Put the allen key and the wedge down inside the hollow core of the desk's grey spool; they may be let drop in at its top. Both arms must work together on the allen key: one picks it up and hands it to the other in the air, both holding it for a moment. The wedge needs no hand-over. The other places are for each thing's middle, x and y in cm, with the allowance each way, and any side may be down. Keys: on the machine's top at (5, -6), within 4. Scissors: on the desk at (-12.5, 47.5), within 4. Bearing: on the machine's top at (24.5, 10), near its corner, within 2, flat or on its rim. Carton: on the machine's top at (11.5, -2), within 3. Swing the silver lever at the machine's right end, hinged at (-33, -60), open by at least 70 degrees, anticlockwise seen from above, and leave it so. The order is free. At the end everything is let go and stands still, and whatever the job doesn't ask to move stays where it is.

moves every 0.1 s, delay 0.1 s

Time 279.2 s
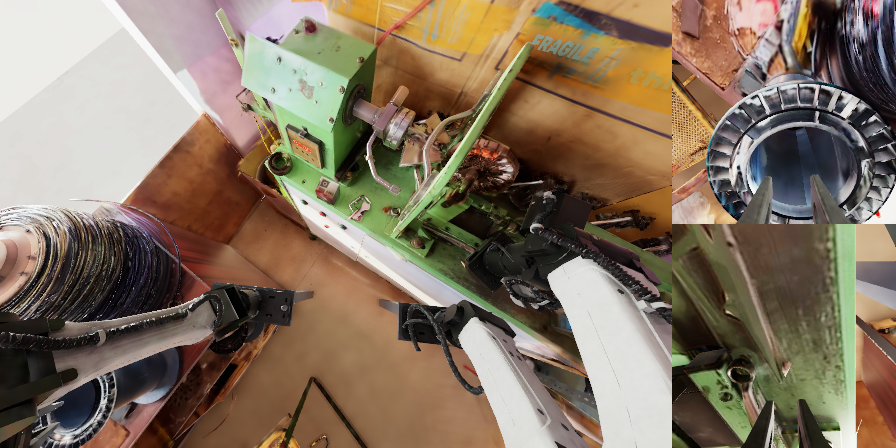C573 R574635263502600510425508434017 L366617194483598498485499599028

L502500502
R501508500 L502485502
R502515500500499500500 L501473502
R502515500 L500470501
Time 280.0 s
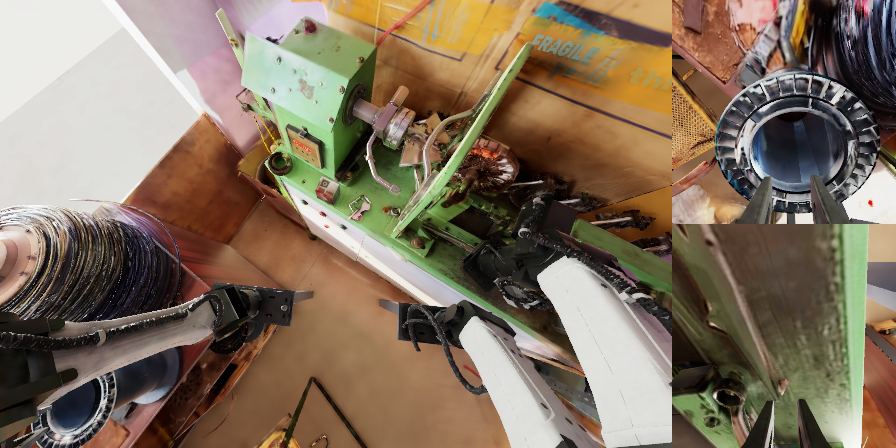C573 R574640263502600509425508435017 L367612195486599500484498599028

R502506503 L501473513498500504500
R502505502 L501474511497500504500
R501505500 L500476510497500504500
R500505500 L500478509497500504500
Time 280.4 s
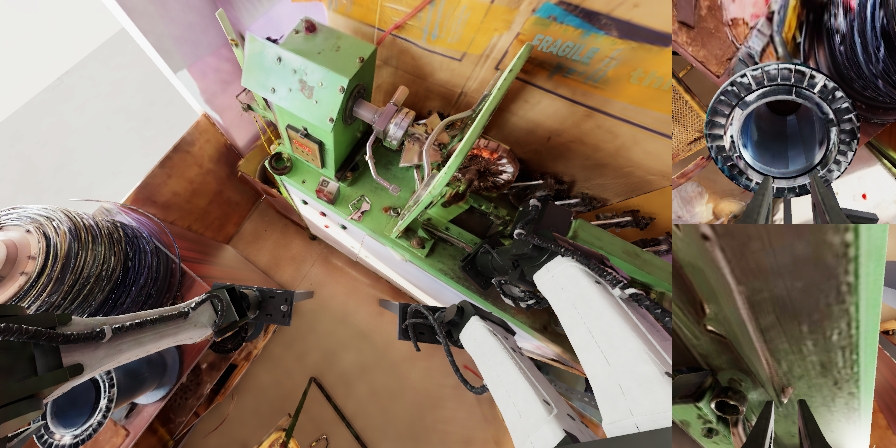C573 R574642263503599510425509435017 L368609199487599500484498599028

R500505499 L500479508498500504500
R500506499 L500481506498501504500
R500508499 L499482504498501504500
R500507499 L498483503497501505500
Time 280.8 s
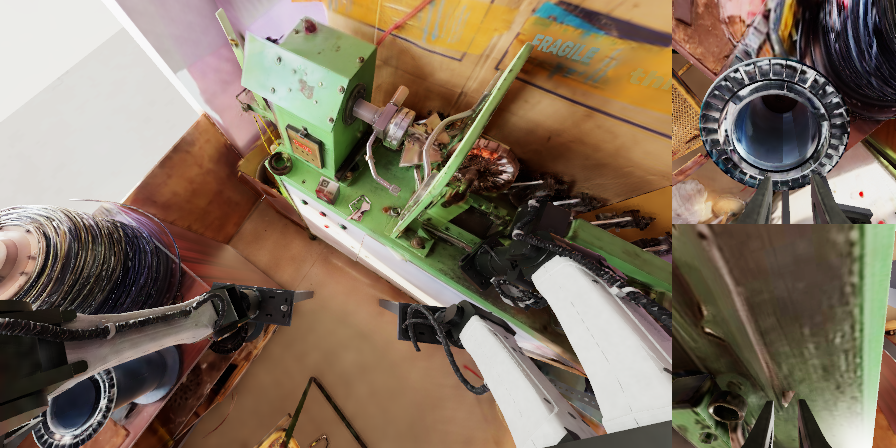C573 R574643263503599510425509435017 L369608200488599501483497599028

R500505500 L498483502497501505500
R500504500 L498483502497501505500
R500504500 L498483502497501505500
R500504500 L498484502497501505500
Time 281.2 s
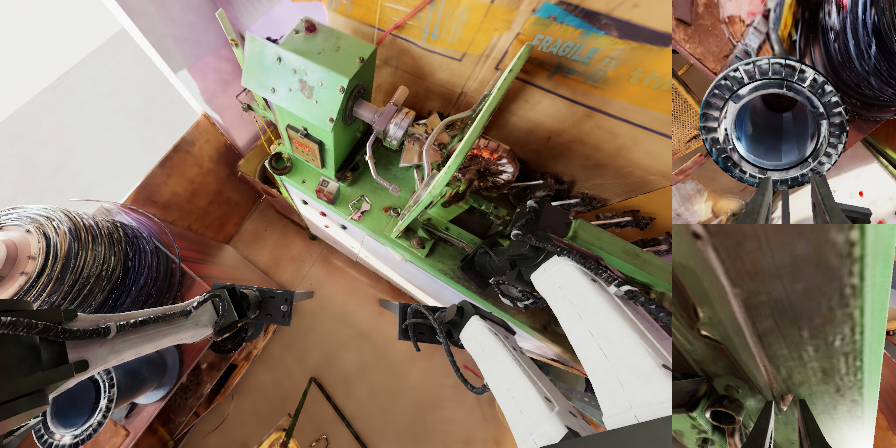C573 R574643263503599510425509435017 L369607201487599500483498599028

R500504500 L498484502497501505500
R500504500 L498484502497501504500
R500504500 L497485502498501504500
R500504500 L498485502498501504500
R500504500 L497485502498501504500
R500504500 L497485502497501504500
R500504500 L497485501497501504500
R500504500 L497485501497501504500
R500504500 L497485501498501505500
R500504500 L497485501498501505500
R500504500 L497485501498501505500
R500504500499498501495 L498485501497501504500
R500504500499498501495 L498485501497501504500
R500504500499498500495 L498486501497501504500
R501504501500498500495 L498488501498501504500
R501504501500498500495 L497488501498501503500
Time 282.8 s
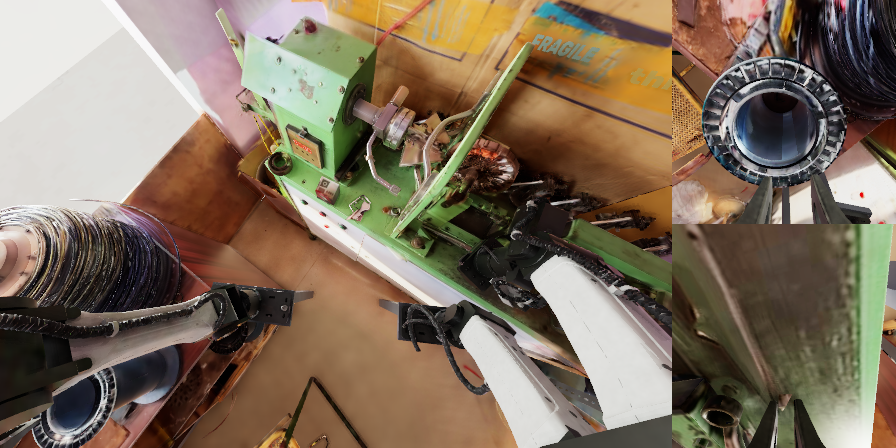C573 R574643263502600510425508435011 L369606201486599500483498599028

R501504500499498500495 L497488501498501503500
R502504501500498500495 L498489501498501503500
R502504501500498500495 L497489501498501503500
R502504501500498500495 L497489501498501503500
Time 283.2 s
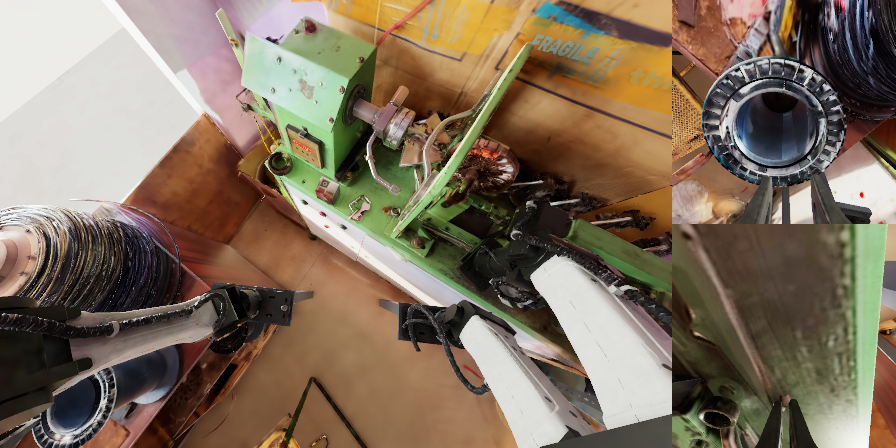C573 R574643263502600509425507435006 L369606201486599500483498599028

R502504501500498500495 L497488501498501503500
R502504501500498500509 L497488501498501503500
R502504501 L497489501498501503500
R501504501 L497489501498501504500
R501504501 L497489501498501504500
R501504501 L497489500498501504500
R501504501 L497489500498501503500
R501504501 L497489500498501503500
R502503501 L497489500498501503500
R502503501 L497489500498501503500
R502503501 L497489500498501503500
